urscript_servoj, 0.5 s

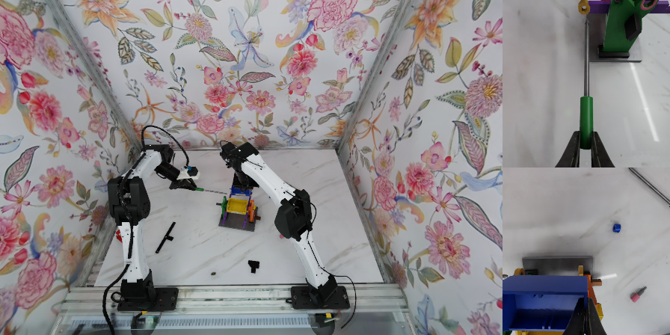R joints 38 131 135 -91 14 46, 375 -60 169, 18 -15 -97, -16 -98 13, 3. L joints 0 133 116 -81 41 103, 421 198 105, -11 -65 -75, -99 17 0, 12. Camera -120 -61 901, 64 0 -77, -1 -100 0
servoj([0.6629, 2.2884, 2.3592, -1.5917, 0.2390, 0.8061]) # right
rq_move(248) # right
servoj([0.0083, 2.3257, 2.0212, -1.4182, 0.7085, 1.7983]) # left
rq_move(221) # left

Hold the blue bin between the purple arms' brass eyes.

servoj([0.6689, 2.2689, 2.2565, -1.4971, 0.2416, 0.8116]) # right
rq_move(255) # right
servoj([-0.0092, 2.3220, 2.0132, -1.3912, 0.7197, 1.7769]) # left
rq_move(255) # left
